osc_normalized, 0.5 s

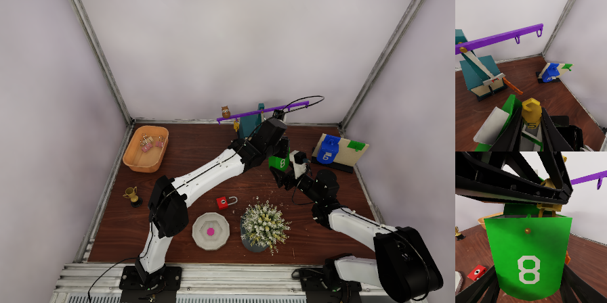R 348 -143 194, 79 60 -13, 60 -80 -3, 70. L 388 -137 278, 67 -55 -50, -50 -83 25, 26. Camera -147 63 894, 62 -1 -79, 0 -100 2

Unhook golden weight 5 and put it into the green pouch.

[0.002, -0.004, -0.001, -0.001, 0.005, -0.001, -0.28, 0.000, 0.002, 0.003, 0.000, 0.000, 0.000, 0.59]
